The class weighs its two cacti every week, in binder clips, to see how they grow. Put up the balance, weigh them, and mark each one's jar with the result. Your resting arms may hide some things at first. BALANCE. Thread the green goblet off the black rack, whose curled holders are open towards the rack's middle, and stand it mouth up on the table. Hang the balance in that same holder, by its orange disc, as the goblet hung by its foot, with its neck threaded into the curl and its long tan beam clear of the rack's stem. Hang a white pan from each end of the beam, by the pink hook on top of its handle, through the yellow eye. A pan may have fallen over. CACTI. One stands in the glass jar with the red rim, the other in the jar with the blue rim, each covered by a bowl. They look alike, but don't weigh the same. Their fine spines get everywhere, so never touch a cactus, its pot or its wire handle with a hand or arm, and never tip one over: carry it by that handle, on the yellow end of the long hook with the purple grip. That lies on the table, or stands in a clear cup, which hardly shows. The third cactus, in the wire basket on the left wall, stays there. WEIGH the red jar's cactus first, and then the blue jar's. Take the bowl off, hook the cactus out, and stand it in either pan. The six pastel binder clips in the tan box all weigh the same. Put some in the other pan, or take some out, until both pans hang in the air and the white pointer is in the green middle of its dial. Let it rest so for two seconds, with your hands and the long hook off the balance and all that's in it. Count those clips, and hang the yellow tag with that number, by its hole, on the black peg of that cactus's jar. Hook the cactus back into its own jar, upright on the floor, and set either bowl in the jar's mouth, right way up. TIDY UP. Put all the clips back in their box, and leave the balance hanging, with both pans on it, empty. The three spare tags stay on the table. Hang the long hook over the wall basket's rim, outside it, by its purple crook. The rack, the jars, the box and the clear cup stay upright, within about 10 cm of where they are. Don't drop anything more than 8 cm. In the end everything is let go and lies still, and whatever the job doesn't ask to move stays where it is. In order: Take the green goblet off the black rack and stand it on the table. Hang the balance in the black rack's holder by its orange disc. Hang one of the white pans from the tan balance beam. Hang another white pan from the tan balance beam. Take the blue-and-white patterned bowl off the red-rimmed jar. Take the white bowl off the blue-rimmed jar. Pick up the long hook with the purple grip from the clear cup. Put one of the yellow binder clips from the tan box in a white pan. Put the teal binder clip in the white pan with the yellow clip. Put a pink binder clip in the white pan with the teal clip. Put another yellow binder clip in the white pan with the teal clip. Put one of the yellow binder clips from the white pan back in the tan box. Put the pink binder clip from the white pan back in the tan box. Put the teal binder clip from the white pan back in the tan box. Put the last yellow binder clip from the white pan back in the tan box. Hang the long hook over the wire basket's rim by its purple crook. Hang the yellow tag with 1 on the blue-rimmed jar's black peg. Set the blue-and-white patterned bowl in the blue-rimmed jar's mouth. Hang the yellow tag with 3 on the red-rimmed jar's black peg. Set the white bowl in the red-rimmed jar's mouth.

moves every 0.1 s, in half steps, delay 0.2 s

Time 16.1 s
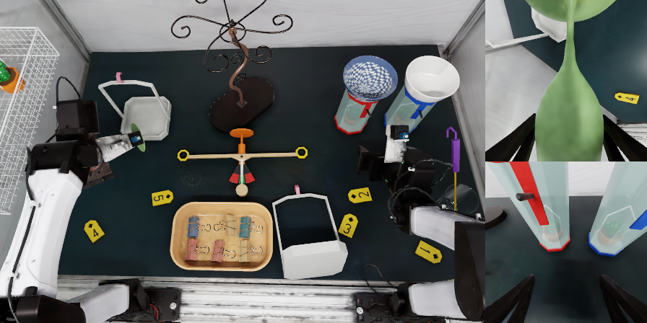C567 R574702345493550586600503507089 L397670329451579536526553419078

L454500481476496530500
L449500482473494536500
L443500482469494540500
L439500485465494547500
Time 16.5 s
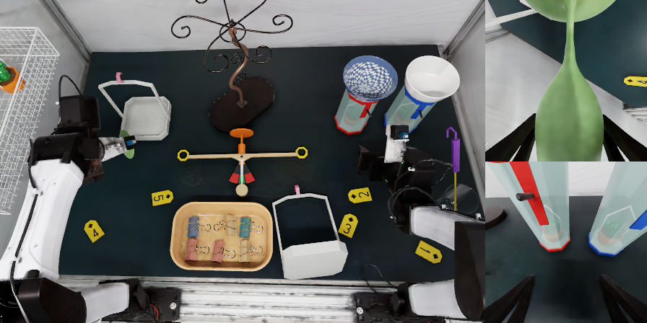C567 R574702345493550586600503507089 L391669328439574528520548415078

L439498483464494549500
L447496486469494544500
L457496487473496540500
L463496487477496536500
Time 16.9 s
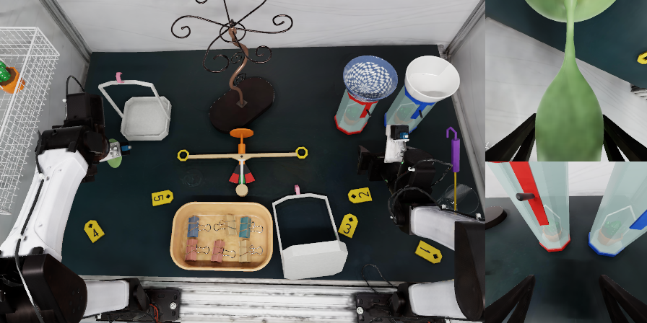C567 R574702345493550586600503507089 L383670328424563516511537408078

L467500484476496534500
L465508483469494538500
L464514481463494545500
L466518480458494549500
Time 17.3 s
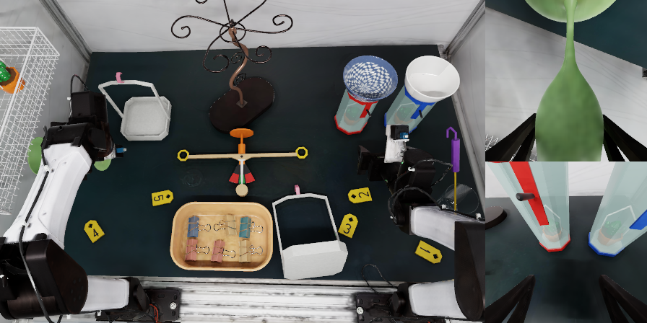C567 R574702345493550586600503507089 L379669329417554512507532406078

L470516478458496551500
L477512482463496547500
L481508481469496542500
L485504485473496538500
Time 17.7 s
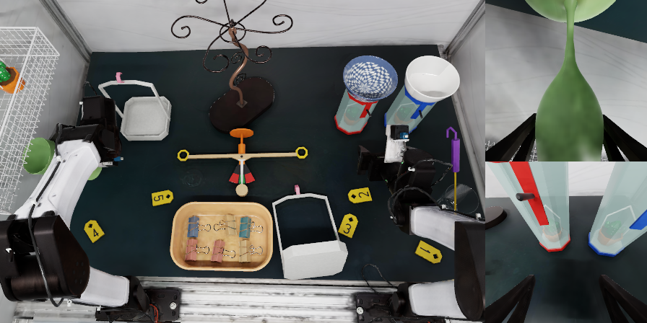C567 R574702345493550586600503507089 L375672328407538503503517402078

L489506485473496536500
L491516485472496534500
L493526484472496532500
L497536484476498526500
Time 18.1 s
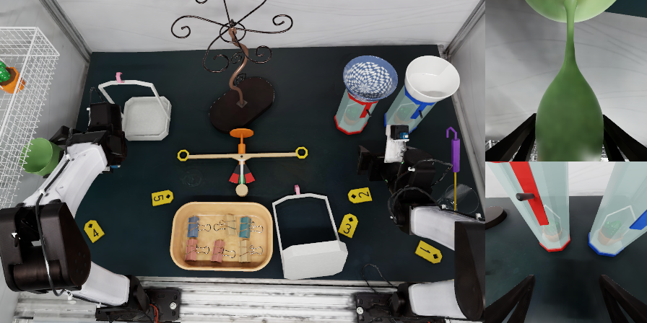C567 R574702345493550586600503507089 L373674328403524500502509400078

L499536488483498519500
L501528488489496515500
L501524490491496513500
L501524486491496511500
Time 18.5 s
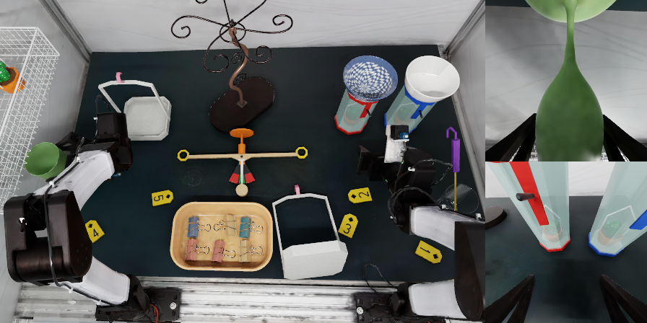C567 R574702345493550586600503507089 L372680328402517499501503400078

L503524484491498509500
L503522482491498509500
L503524480489498509500
L503524482489498509500
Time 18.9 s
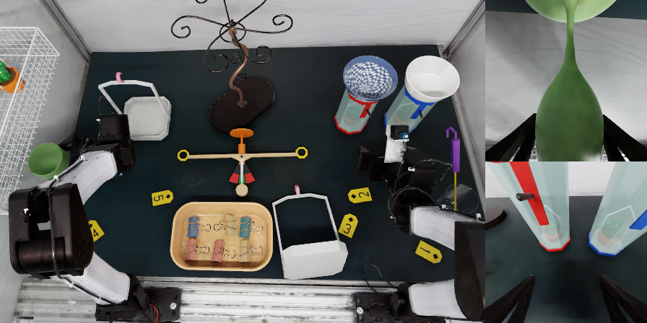C567 R574702345493550586600503507089 L372682328401517499501504400078

L503526482487496509500
L503522482486496507500
L503516480488496507500
L503506482490496507500
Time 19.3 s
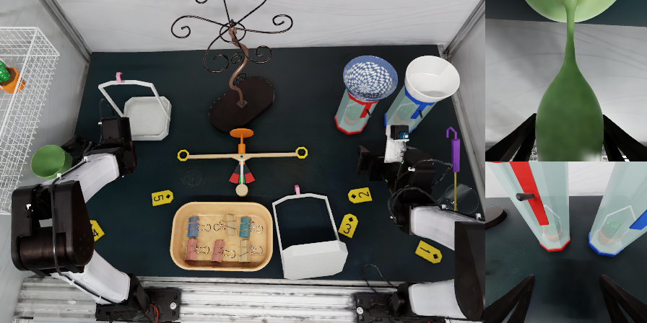C567 R574702345493550586600503507089 L372685328401516499501503400078

L503504482490498507514
L503502482490498507511
L503502482490498507508
L503504482490498507500
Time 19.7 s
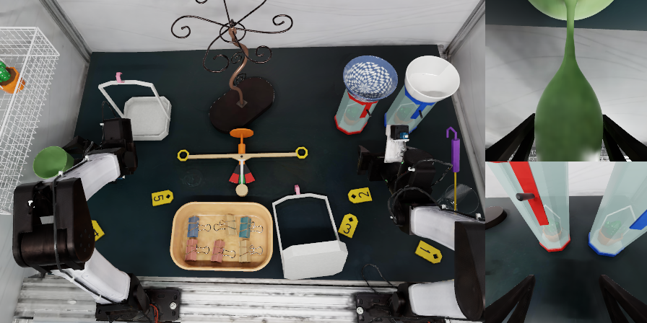C567 R574702345493550586600503507089 L372685328401516499502503400087

L503506486490498505500
L501506492494500502500
L502504496
L500506498
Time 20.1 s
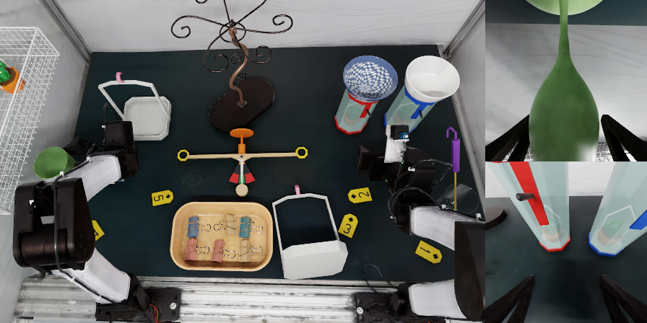C567 R574702345493550586600503507089 L372685326401513497503500400087

hold
hold
hold
hold
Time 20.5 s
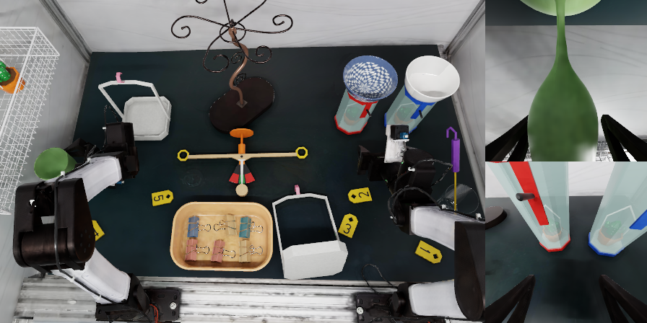C567 R574702345493550586600503507089 L372686326401512497502499400087

hold
L508502503500502498500
L517502507500504498500
L531500510500510498500
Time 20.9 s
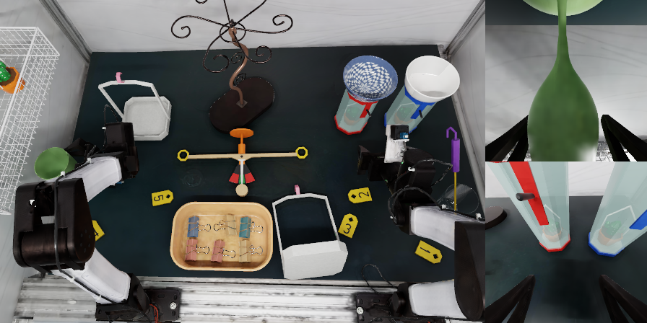C567 R574702345493550586600503507089 L373686326401513498502499400087

L541498513502512500500
L553496512502516500500
L561496508502518500500
L561494506506514496495
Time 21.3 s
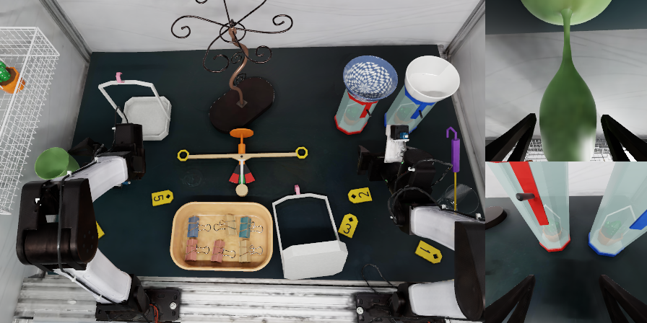C567 R574702345493550586600503507089 L379687328401513504495498400087

L556490502508512493495
L542490499517500483490
L531500492522494470490
L519506487520488466490
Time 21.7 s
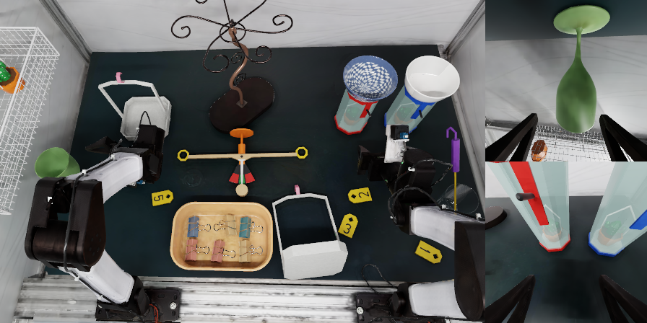C567 R574702345493550586600503507089 L389685330402514514486502401080

L513510481518486467490
L511508483516484467490
L511506487516486469490
L517504491521484462490
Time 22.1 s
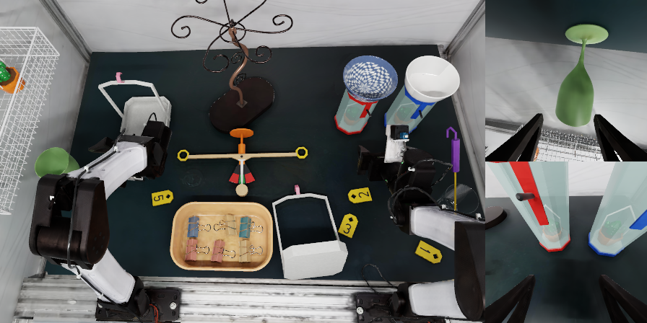C567 R574702345493550586600503507089 L391686329404526511492514401064

L523502490525480458490
L531496492529478454493
L537490491532476451500
L539490487529480456500
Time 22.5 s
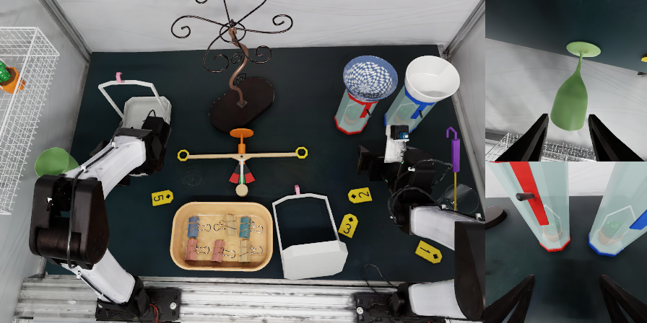C567 R574702345493550586600503507089 L393687330409540508503525403051

L537488485523482460500
L537488485519482464500
L535488489520482466500
L547484490523480462500
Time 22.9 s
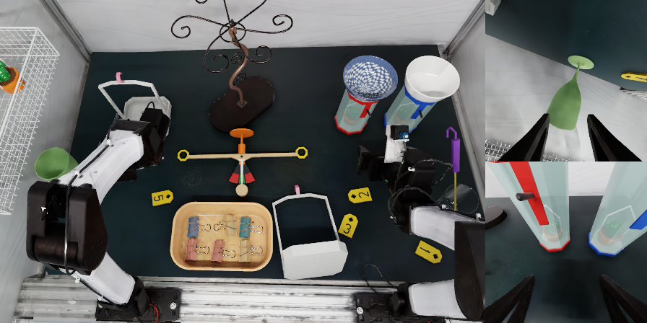C567 R574702345493550586600503507089 L398687329416554507515534407050

L560482492527478458500
L564478491525480460500
L562478491523480462500
L555482488520480466500
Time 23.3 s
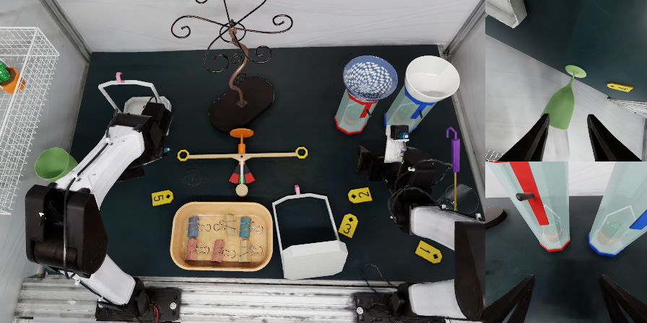C567 R574702345493550586600503507089 L405686330425566508527541413050

L553482488518480469500
L569478489521478464500
L586474492523474460500
L573474491519478464500
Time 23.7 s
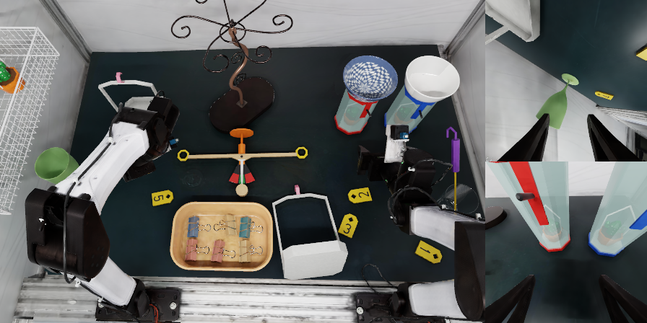C567 R574702345493550586600503507089 L413685330433574509538544418050

L577476490519476464500
L581482488517474465500
L585480490517474465500
L594482495515474465500
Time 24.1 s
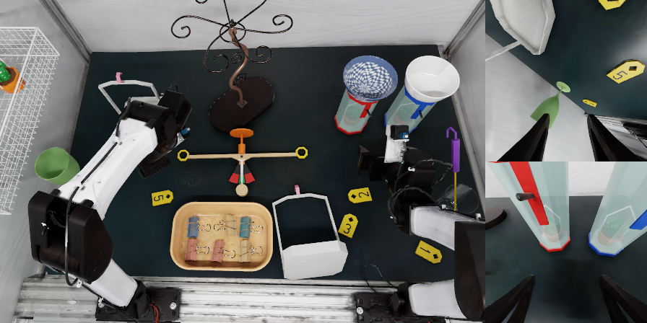C567 R574702345493550586600503507089 L425683331444582512550546426050

L592486495514472467500
L596492495512470467500
L570496491506476473500
L570498493506476473500
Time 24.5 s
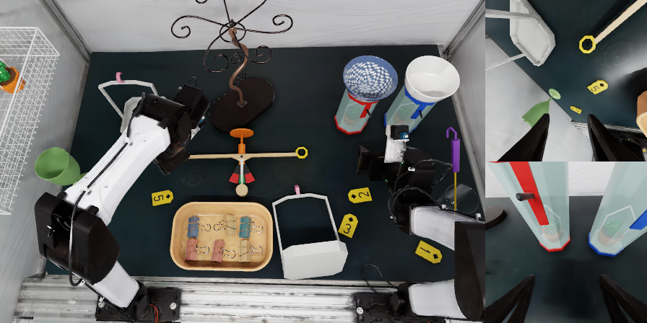C567 R574702345493550586600503507089 L441680333456588517564544437050

L574498496508474473500
L590496503510472469500
L572498499506478475500
L570500501506474473500
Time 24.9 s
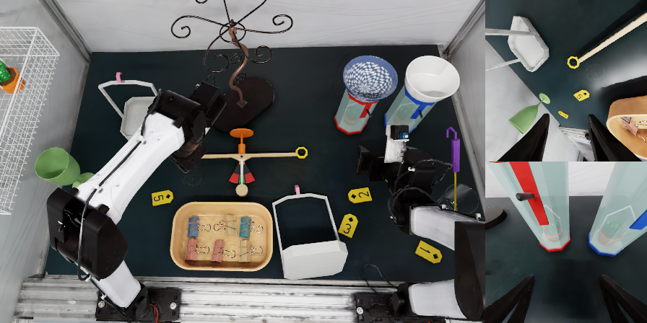C567 R574702345493550586600503507089 L451680334463591519572541444050

L574504502508472473500
L585506508510470469500
L595512511514470467500
L596516517515466463500
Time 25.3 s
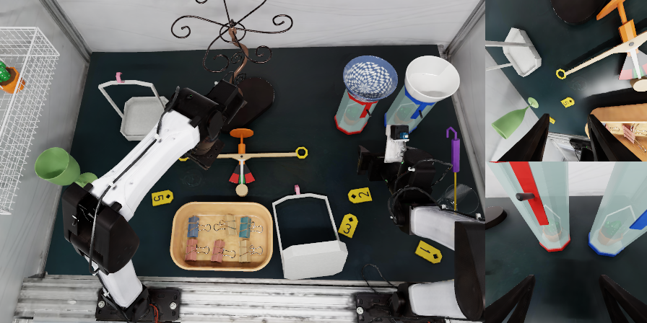C567 R574702345493550586600503507089 L461681335470593520580536453050

L578512518514468467500
L576518524515466463500
L574524529517464461500
L562518523514470467500
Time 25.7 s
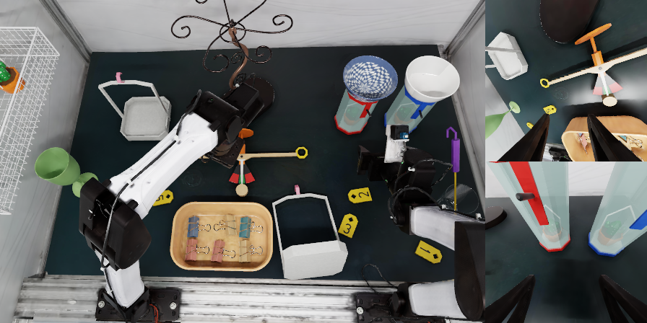C567 R574703345493550586600503507089 L472685337478595524590529466050

L550526518510474471500
L539530515508478475500
L535532515508478475500
L537530517510478473500
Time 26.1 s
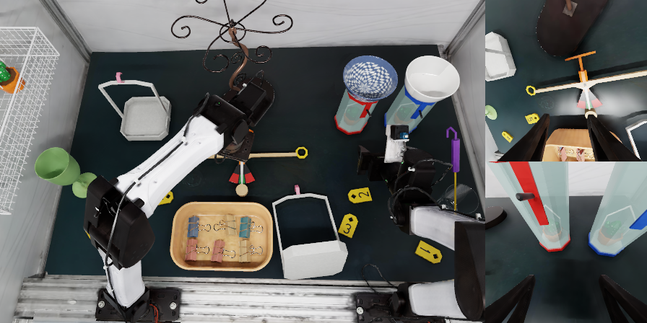C567 R574703345493550586600503507089 L479688340487595529596520480050

L535518513508482477500
L531516514508484477500
L529514512506486479500
L525516510506486479500
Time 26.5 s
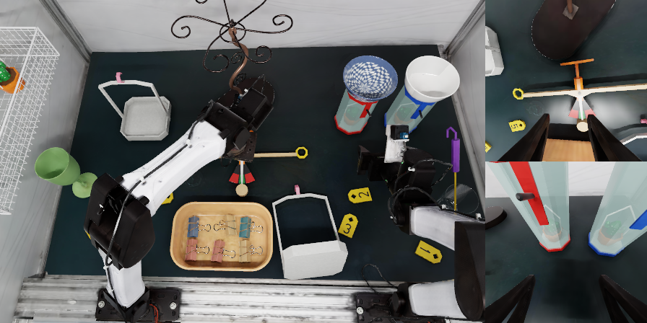C567 R574703345493550586600503507089 L482692342491594533598514489050

L525512510507486481500
L525510510507488481500
L525508510507488481500
L523510510507490481500
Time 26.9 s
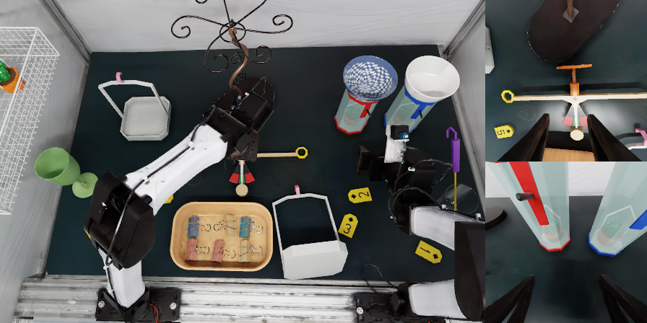C567 R574703345493550586600503507089 L483696344494593536600508495050

L521504508505492484500
L518498505503494486500
L516492505501496488500
L514494501499498490500
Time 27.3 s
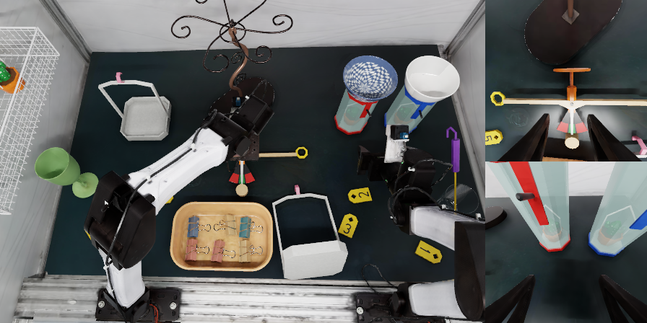C567 R574703345493550586600503507089 L484698345496592538600505499050

L512494499499498490500
L512494499499498492500
L510494499499498492500
L506494500
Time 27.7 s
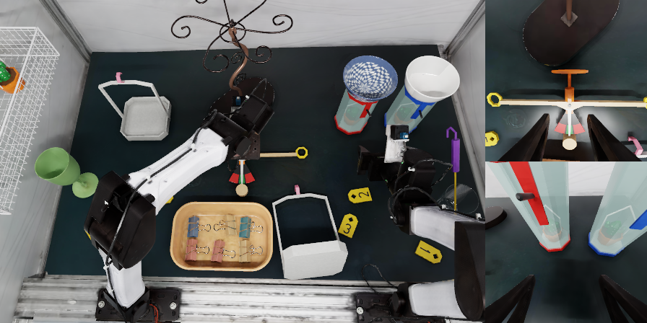C567 R574703345493550586600503507089 L485698345497592538600503499050

L506494500
L502494502
L500494502
L500494502
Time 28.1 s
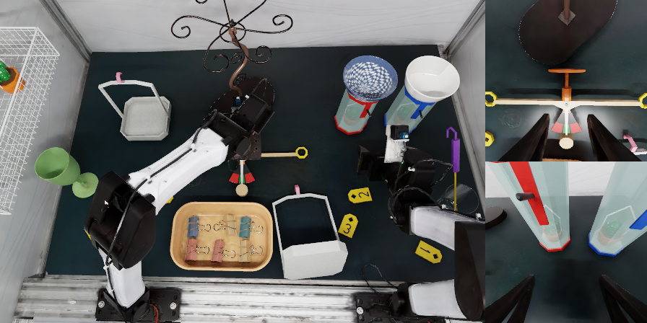C567 R574703345493550586600503507089 L486698345499593537600501500050

L500494502
L500494502
L500494502
L500494502
L500494502
L500494502
L501514510
L499532518
L500550524502502500500
L498566522
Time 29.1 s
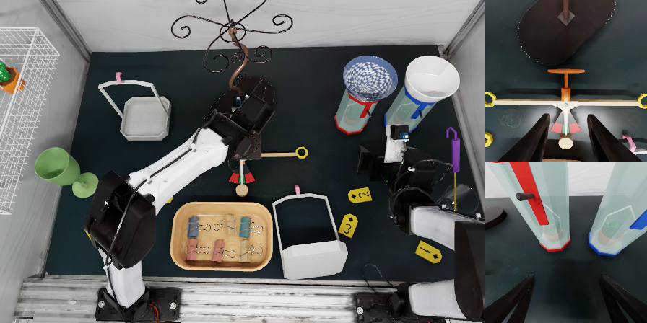C567 R574703345493550586600503507089 L487698346501592539600499500050

L493572515496504504500
L491574513494502506500
L493566511494502504500
L495562510496502504500
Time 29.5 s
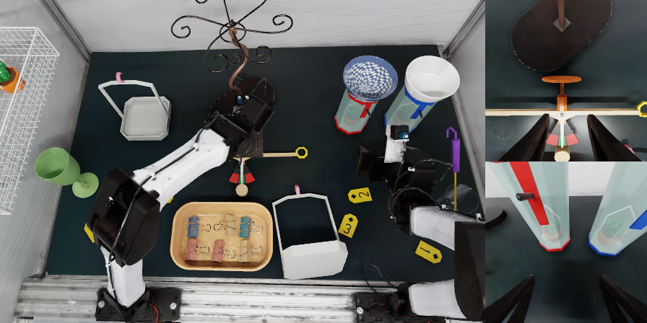C567 R574703345493550586600503507089 L488702348502591541600498500050

L492558507494502504500
L490558503492502507500
L490558503492502507500
L488558503492502507500
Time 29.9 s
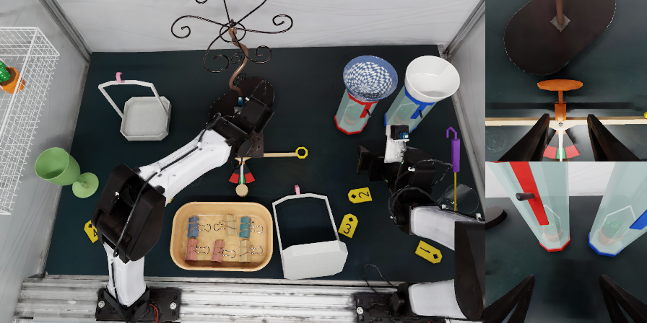C567 R574703345493550586600503507089 L488705350503591542600497500050

L488558503492502507500
L488554501492502507500
L488550497492502507500
L488546495492502507500
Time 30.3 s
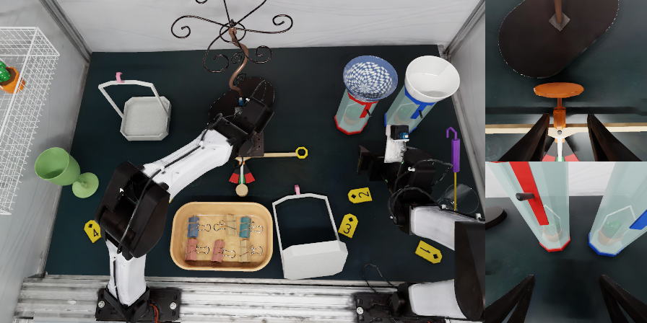C567 R574703345493550586600503507089 L488707352503590543600497500050

L487544493490502507500
L487542493490502507500
L487544493490502507492
L487538493492502507492
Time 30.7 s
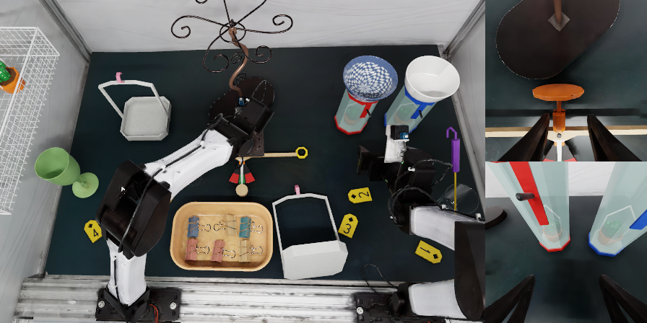C567 R574703345493550586600503507089 L488708352503590542600497499050

L493524492494502504484
L498508496498502502484
L502498500500502500484
L502498500500500500484
